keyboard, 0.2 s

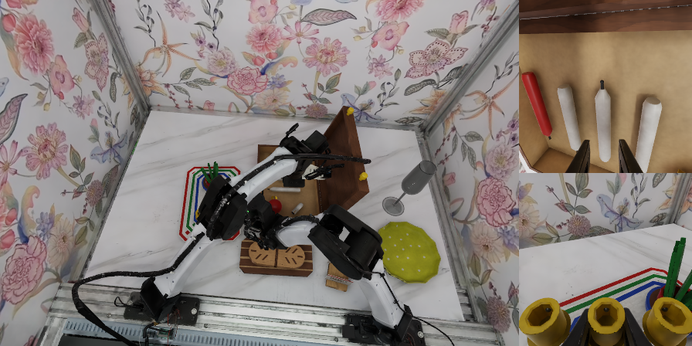R -137 802 410, -89 19 41, 42 0 91, 26. L 121 830 525, 2 94 34, -4 34 -94, 25. Camera 899, 1 84 54, 100 -2 0

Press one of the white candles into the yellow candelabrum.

R> w1 x14 L> f5 w3 x1
